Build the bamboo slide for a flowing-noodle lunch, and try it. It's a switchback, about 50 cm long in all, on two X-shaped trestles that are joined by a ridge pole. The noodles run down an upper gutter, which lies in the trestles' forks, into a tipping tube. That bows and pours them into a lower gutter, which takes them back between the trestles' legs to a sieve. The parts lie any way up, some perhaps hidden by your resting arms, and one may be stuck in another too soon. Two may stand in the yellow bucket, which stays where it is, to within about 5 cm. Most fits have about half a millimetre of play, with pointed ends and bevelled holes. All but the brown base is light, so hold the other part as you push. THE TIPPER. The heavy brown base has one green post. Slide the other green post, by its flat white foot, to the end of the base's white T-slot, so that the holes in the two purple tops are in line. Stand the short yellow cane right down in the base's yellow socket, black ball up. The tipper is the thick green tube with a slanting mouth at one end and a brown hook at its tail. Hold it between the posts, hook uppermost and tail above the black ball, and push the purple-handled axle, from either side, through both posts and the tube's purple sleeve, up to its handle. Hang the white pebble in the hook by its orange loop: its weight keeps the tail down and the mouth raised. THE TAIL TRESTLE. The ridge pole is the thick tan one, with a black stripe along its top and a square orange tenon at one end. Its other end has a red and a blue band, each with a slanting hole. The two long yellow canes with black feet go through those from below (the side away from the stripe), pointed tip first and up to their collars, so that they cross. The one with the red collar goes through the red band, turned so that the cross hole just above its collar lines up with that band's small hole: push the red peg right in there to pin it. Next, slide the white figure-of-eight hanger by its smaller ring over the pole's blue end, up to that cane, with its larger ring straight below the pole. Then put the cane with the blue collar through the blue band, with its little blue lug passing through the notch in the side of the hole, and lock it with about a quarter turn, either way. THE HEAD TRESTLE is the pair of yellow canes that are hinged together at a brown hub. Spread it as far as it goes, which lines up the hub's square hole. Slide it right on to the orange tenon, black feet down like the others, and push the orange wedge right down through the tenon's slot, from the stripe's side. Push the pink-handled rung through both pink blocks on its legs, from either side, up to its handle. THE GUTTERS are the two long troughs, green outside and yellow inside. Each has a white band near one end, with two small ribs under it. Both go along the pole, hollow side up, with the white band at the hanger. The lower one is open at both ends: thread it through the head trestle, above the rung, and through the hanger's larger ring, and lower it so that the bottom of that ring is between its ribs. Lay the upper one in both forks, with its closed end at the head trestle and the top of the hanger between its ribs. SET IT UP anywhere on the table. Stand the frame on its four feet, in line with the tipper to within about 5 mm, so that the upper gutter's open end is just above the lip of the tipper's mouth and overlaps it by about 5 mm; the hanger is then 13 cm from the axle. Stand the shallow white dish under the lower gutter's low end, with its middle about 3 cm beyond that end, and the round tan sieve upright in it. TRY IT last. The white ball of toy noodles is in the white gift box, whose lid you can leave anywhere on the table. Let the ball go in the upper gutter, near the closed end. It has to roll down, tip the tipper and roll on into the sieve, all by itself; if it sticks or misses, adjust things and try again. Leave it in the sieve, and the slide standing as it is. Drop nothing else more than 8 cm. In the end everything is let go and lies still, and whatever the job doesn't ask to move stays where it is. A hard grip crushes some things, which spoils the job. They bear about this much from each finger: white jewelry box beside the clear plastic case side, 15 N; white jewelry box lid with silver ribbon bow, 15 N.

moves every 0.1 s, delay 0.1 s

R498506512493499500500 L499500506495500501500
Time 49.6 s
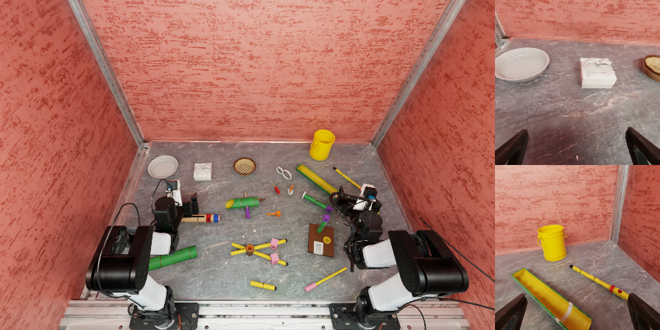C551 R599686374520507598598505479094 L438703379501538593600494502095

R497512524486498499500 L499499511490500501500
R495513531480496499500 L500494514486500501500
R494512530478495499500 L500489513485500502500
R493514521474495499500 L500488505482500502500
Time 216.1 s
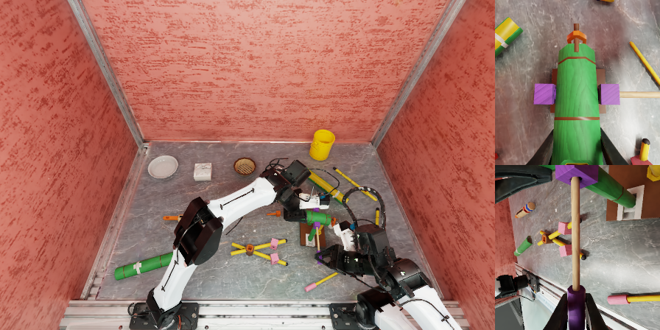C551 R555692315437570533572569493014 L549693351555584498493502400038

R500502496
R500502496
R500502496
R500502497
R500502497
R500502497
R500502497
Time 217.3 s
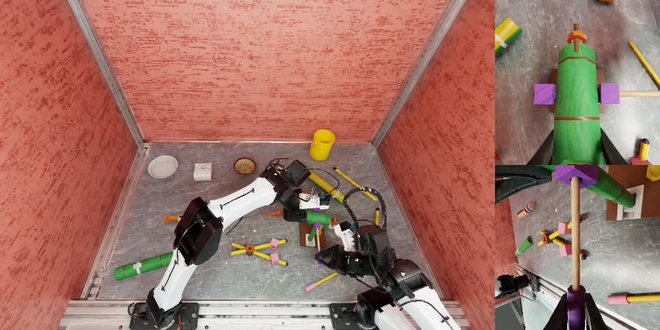C551 R555693315437570533572569493014 L549693351555584498493502400038

R500501498
R499501498
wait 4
R500501500500501500490
R501501502
R501501503
R501501505
R500501505
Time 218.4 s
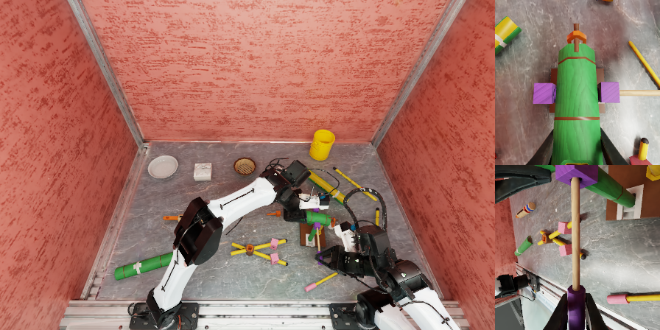C551 R555693315436570534572569493014 L549693351555584498493502400038

R500501506
R500501506
R500500506
R500500506
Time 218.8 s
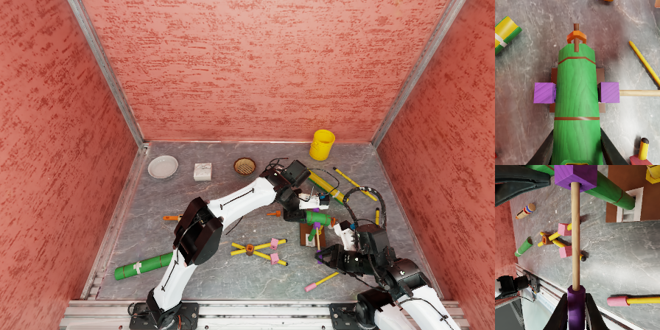C551 R555693316437570534572569493014 L549693351555584498493502400038

R500500506
R500500506
R500499506
R501499505
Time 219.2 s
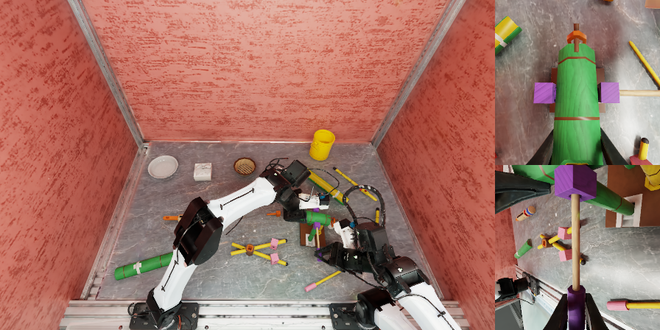C551 R555693318437569535572569493014 L549693351555584498493502400038

R501499505
R500499504
R500498505
R501498506
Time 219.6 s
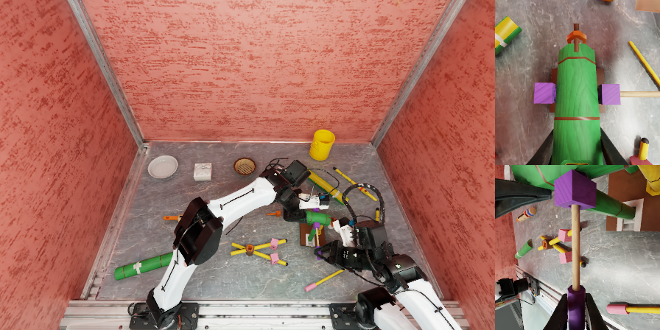C551 R555693319436569534572569494014 L549693351555584498493502400038

R501498506
R500500500500500500490
hold
hold
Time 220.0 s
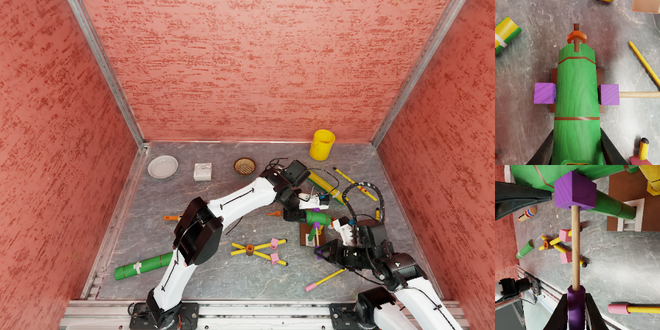C551 R555693319436569534571570493014 L549693351555584497493502400038

R501502501
R501502501
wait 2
R501501501499501500490
R502501501 L499500500
R502501501 L499499500
R501501502
R501501503
R502501505
R502500506
R501500506
R501500506
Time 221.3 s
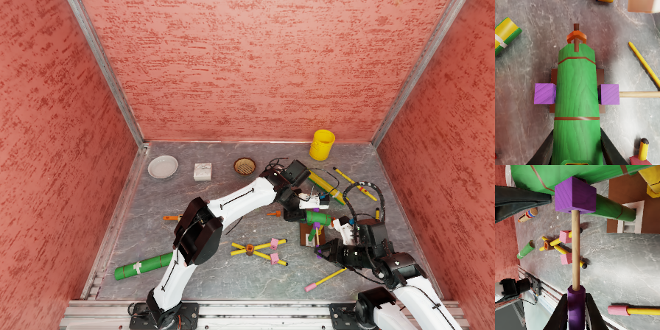C551 R555693320436568534571570493014 L549692351555583497493502400038

R501500504
R501500503
R501500504
R501500505
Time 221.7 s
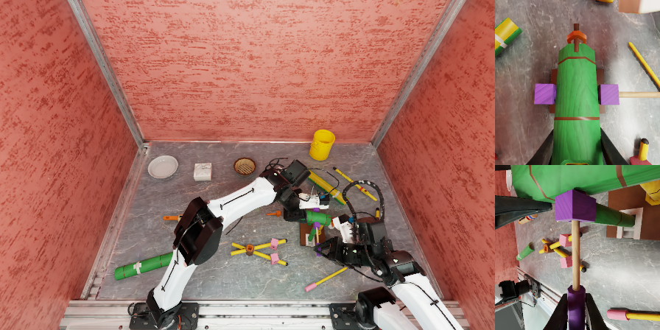C551 R555693322436568535571570493014 L549692351555583497493502400038

R501500505
R500500500500500500490 L500500500
R500500500
hold
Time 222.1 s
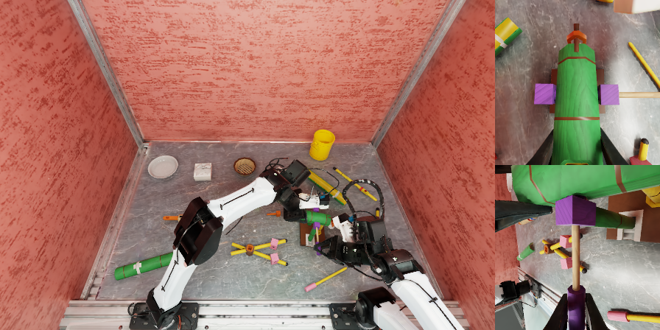C551 R555693322436568535571570493014 L549692351555583497493502400038

hold
L500500500500500500522
L500500500500500500522
L495489501500500500520
L493478501
L491467501
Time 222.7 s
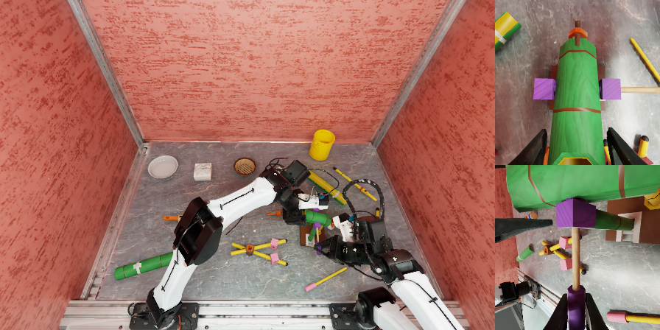C551 R555693323436568535571570493014 L548693351553585498493501400058

L490459502501501497500
L491467501500501497500
L494475498500501496500
L498484496500502496500
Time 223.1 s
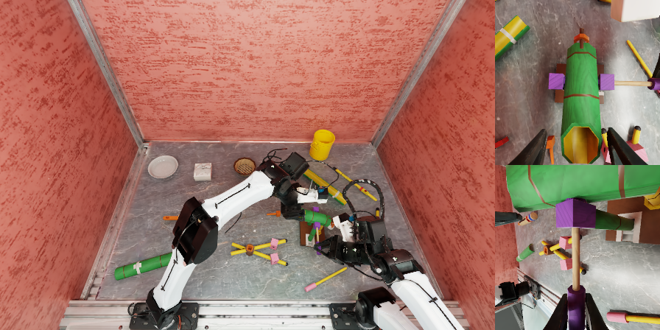C551 R555693323436568535571570493014 L545686352552585498494502400058

L500488496500502496500
L501489497500502496500
L501489497500502496500
L501490497500502497500
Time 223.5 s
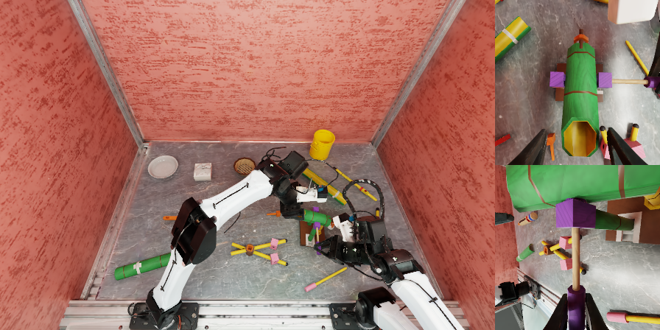C551 R555693323436568535571570493014 L545684352553585499494502400058

L501492497500502497500
L501496498
hold
hold
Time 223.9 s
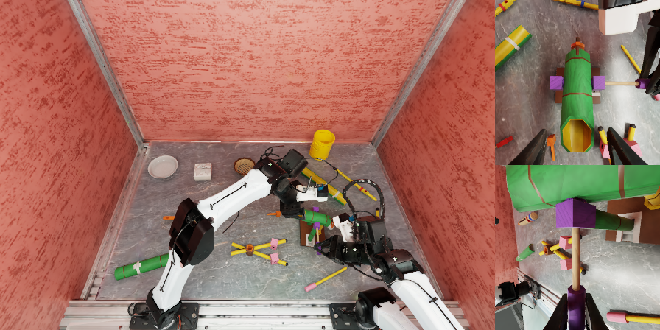C551 R555693323436568535571570493014 L545681351555583498493502400058

L500503501
L500503501
L500502501
hold
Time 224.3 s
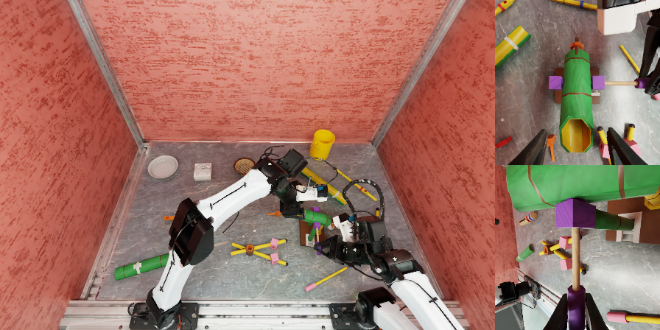C551 R555693323436568535571570493014 L545682351555583497492502400058

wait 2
L501495509500500496500
L501489518500501492500
L500481527501502487500
L502475533502503484500
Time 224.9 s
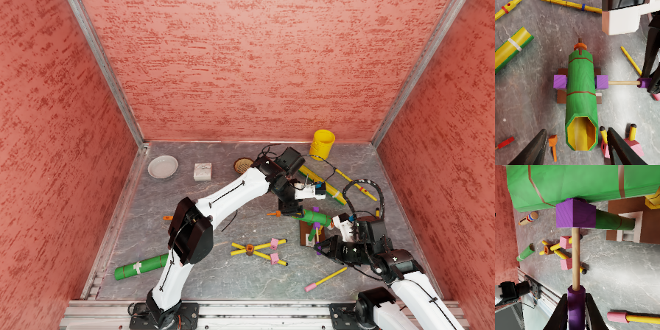C551 R555693323436568535571570494014 L544680354558581497493501400058

L503469537503504480500
L503467539503506477500
L502474539502507476500
L501480539501508477500
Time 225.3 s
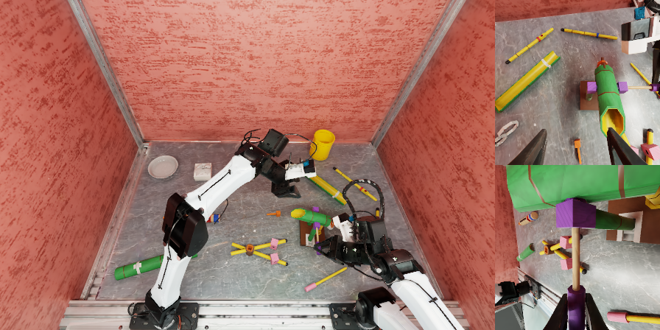C551 R555693323436568535571570494014 L541667368575566500493508401058

L503491534498508478500
L506496530495508478500
L508505524490509479500
L509509522487509479500
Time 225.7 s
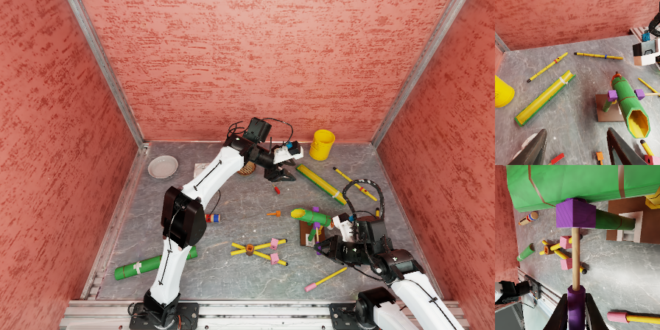C551 R555693323436568535571570494014 L540664378586551496491508401058

L507514519484509479500
L504517517483509480500
L502520513482510482500
L501527510480511485500
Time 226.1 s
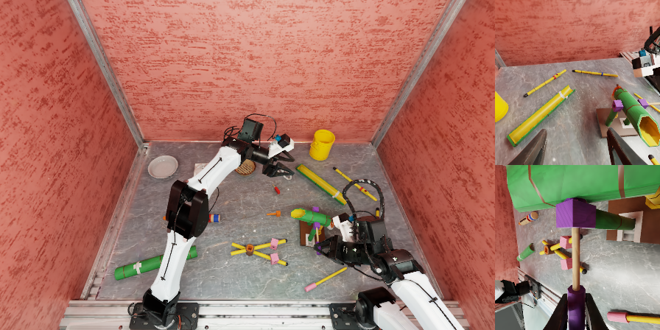C551 R555693323436568535571570494014 L540666385594531486486498401058

L507535499479510490486
L513540491478510495486
L521541482479507502473
L527541478480506506481
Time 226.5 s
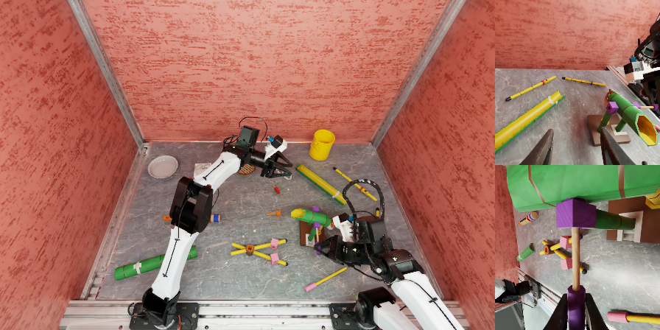C551 R555693323436568535571570494014 L541675386595517474478481404037

L527539476483504508490
L527542474483503510482
L525547476483501512482
L522548480484499514490
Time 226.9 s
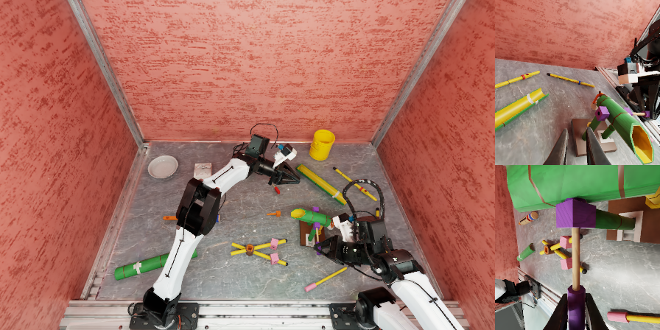C551 R555693322436568535571570494014 L548680376592519467474467409009

L520547482486499514500
L517544484488498513500
L514542486489498513500
L509537490491498511500
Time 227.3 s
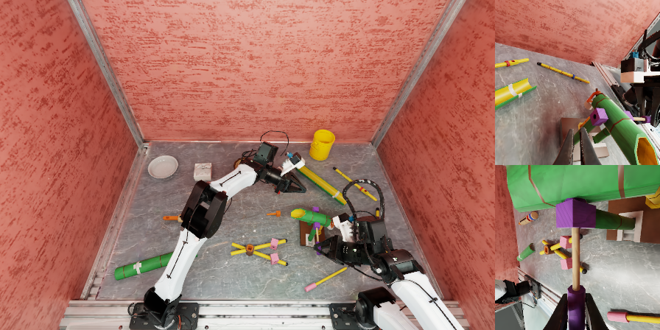C551 R555693322436568535571570494014 L553686371591523465477458412007

L509533492492498509493
L508533492492498509493
L508533492492499509500
L509530492493499508500
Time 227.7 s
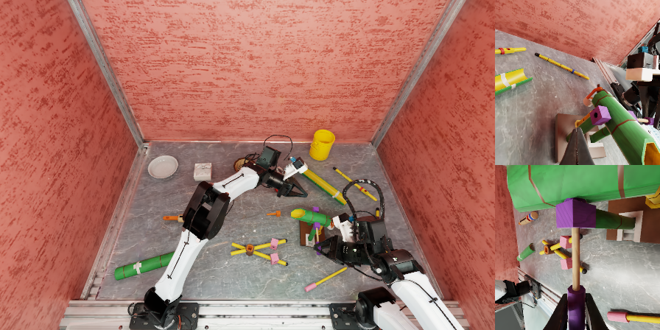C551 R555693322436568535571570493014 L554689369590526464480453414000

L508530492493499508500
L508531492493499508500
L507531492493499508500
L506531493494499507500
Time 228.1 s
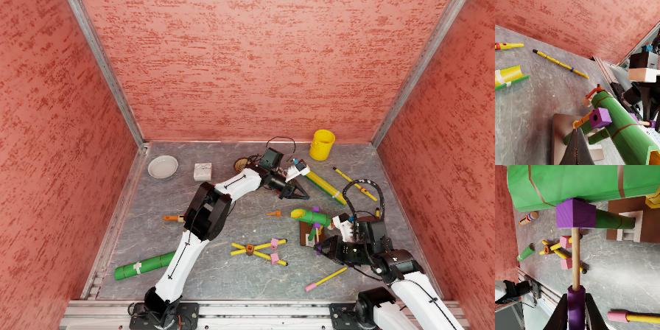C551 R555693322436568535571570493014 L556691367589528464481451415000

L505530494494499507500
L504528496495499506500
L504526497495499505500
L504526497495500505500
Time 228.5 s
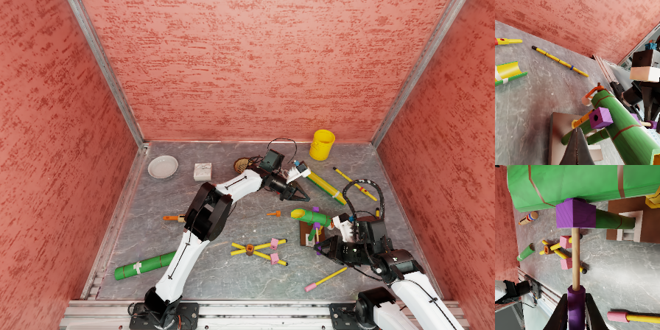C551 R555693322436568535571570493014 L556692366589529464482449416000

L504525497496500505500
L503522498497500504500
L503512498498500503500
hold
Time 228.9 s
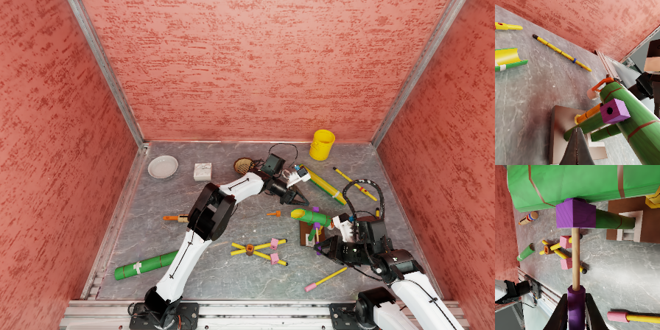C551 R555693322436568535571570493014 L557699365587531463484445418000

L501495501
L500494502
L500495502
L500497501
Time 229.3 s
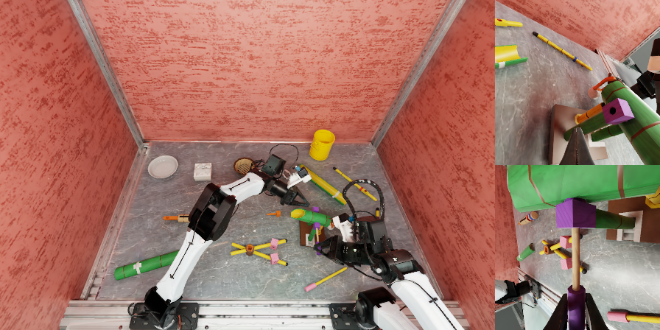C551 R555693322436568535571570493014 L557699365587532462485445418000

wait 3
L504500496
L507500493
L509501491
L507502491
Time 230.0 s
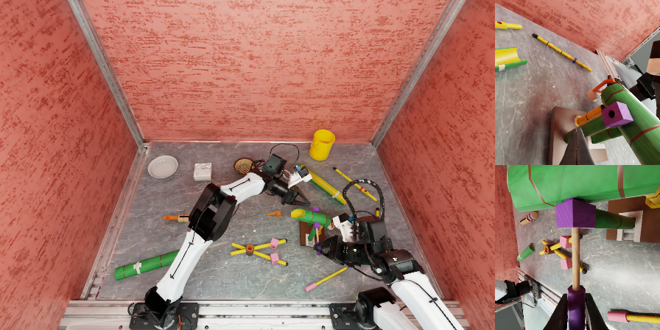C551 R555693322436568535571570493014 L558699365587531463484445418000

L506502491
L505500492
L505499492501499499500
L504497493
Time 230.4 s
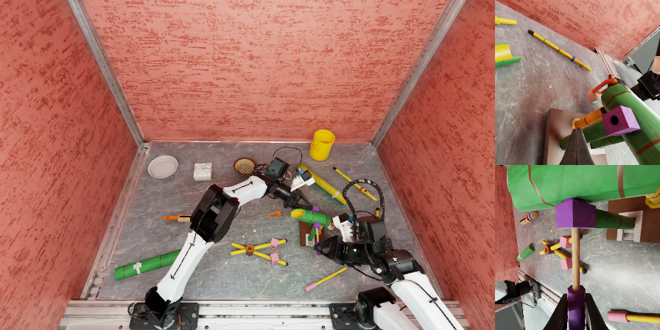C551 R555693322436568535571570493014 L560702362587532462485444419000

L503493493
L502489494503499498500
L501487495503499498500
L501484497503499498500
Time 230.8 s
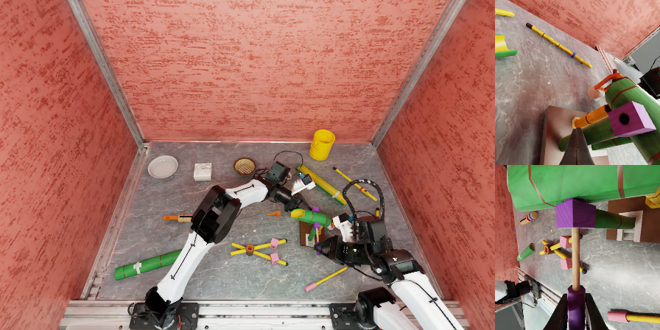C551 R555693322436568535571570493014 L560704360586532462485443419000

L501480498503499497500
L501479499504499497500
L501480498503500497500
L501480498503500497500
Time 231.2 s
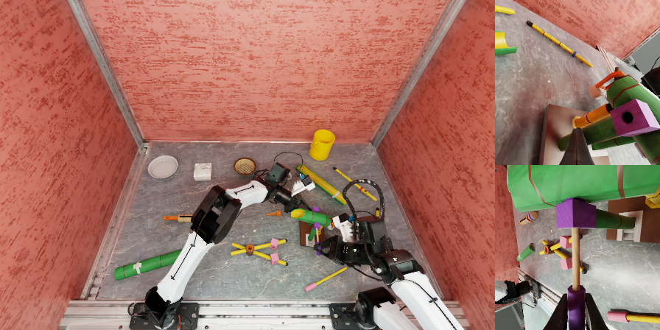C551 R555693322436568535571570493014 L560704360587532462486443419000

L501483498503500497500
L501489499
L500497499
L500503499
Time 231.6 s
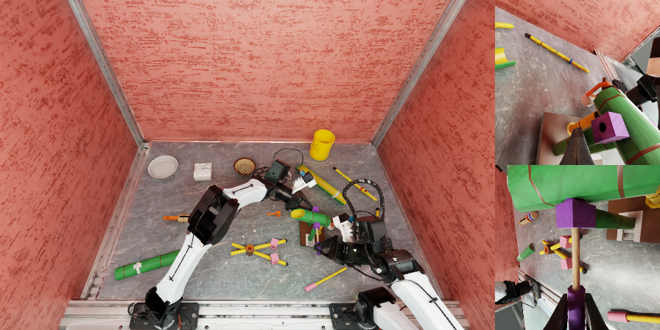C551 R555693322436568535571570493014 L561699360588531463484447417000

L499505499
L499504499
L499504499
L500504499
L500503499
L500503499
L500503499
L500503499
L500503499
L500503500
L500503499
L500503500
L500503500
L499503500
L500502500
R500500503 L500502500
R500500506 L500502499
R500500507 L500502500
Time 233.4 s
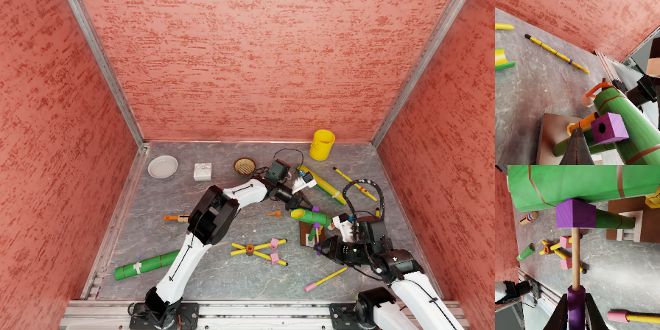C551 R555693323436568535571570493014 L561699360588531464484447417000

R501500508 L500502500
R502500510 L500502500
R502501510 L500502500
R502501511
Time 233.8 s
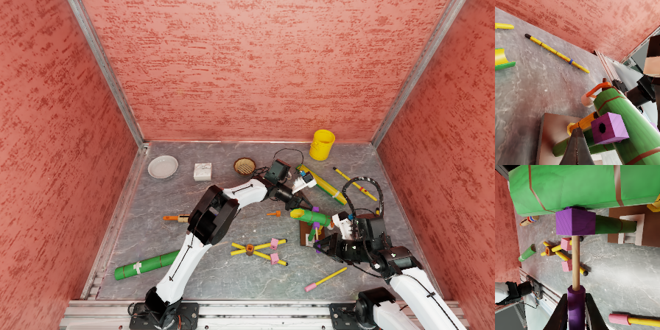C551 R555693324435568534570571493014 L561699360588531464484447417000

R502501511
R501501509
R501501509
R502501510
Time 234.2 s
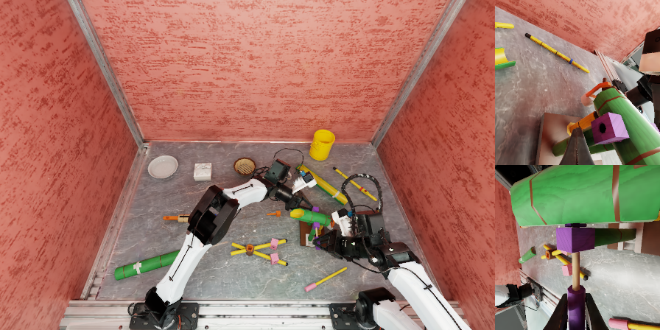C551 R555693327435568534570571492014 L561699360588531464485446417000

R502501509
R502501510
R501501510
R502501509
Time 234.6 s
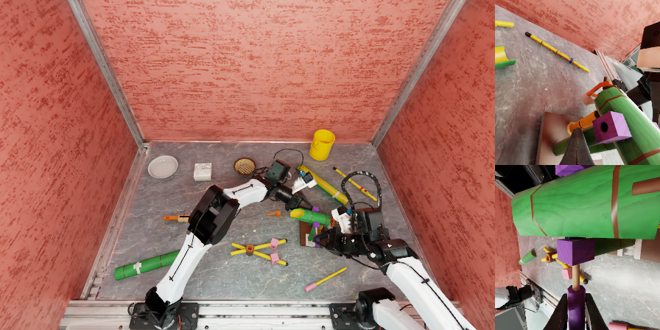C551 R555693329435568534570571492014 L561699360588531463485446417000

R501501511
R500500500500500500490
R500500500
hold
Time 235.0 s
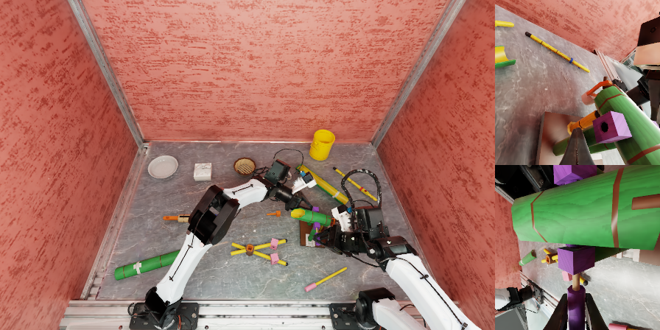C551 R556693330435568534570571491014 L561700360588531463485446417000

R500502500
R501502501
R501502502
R501502505
R501501508
R502500510
R500500500500500500490
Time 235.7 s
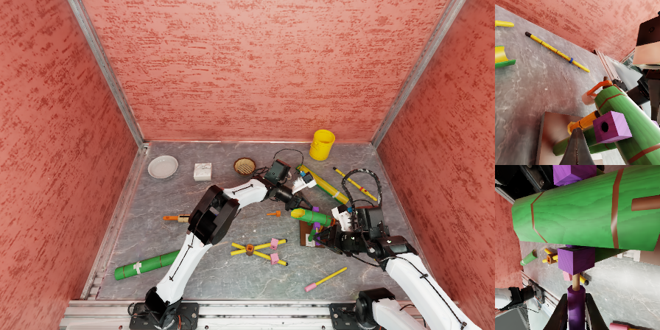C551 R556693330435568534569571491014 L561700360588531463485446417000

R500500500
hold
R501502500
R501502500499501500522
R501502500499501500522
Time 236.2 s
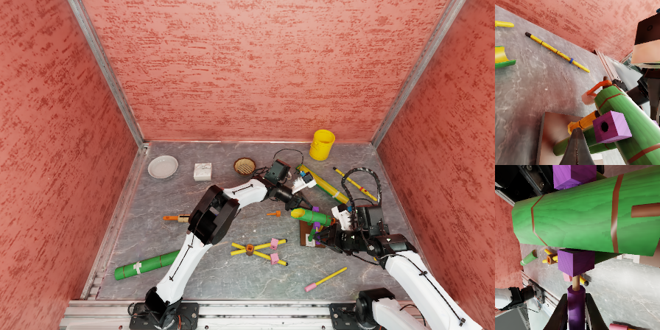C551 R556693331435568533569571491017 L561699360588531463484446417000

R508495496500501500518
R516487492
R521480488
R520474484500497500500
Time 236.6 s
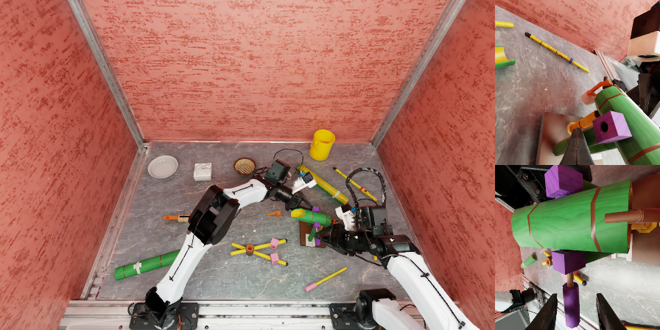C551 R560691331436568536569571488035 L561699360588531463484446417000

R510482483499494500500
R502492483498493500500
R496500485497494501500
R496500489498495501500
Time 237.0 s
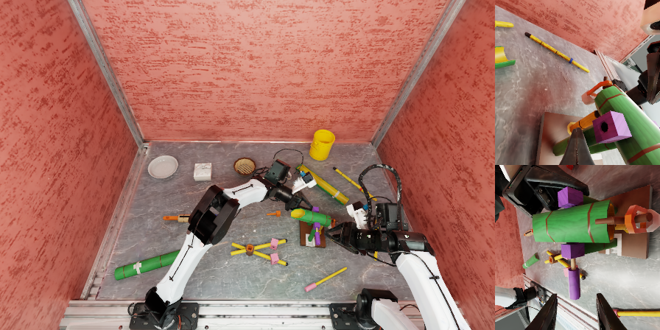C551 R564686329437568537570571489035 L561699360588531463484446417000

R497498492499496501500
R497498494499497501500
R497498495
R498497498
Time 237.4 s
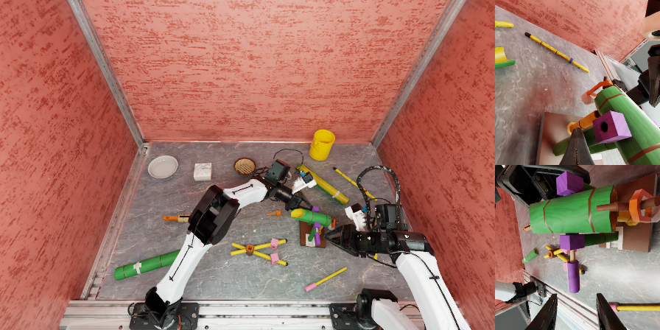C551 R564686327436569534570571489035 L561699360588531463484446417000

R499497500
R500498501
hold
hold
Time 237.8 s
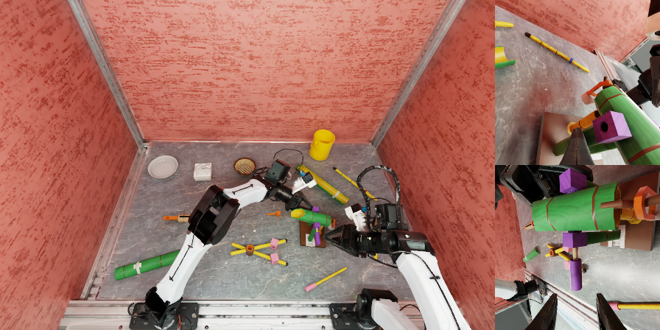C551 R564686327435568533570571490035 L561699360588531463484446417000

hold
R496492491503500496500
R492483483507499492500
R492487477511501490486
R497497479512505489486
R504509488506509492492
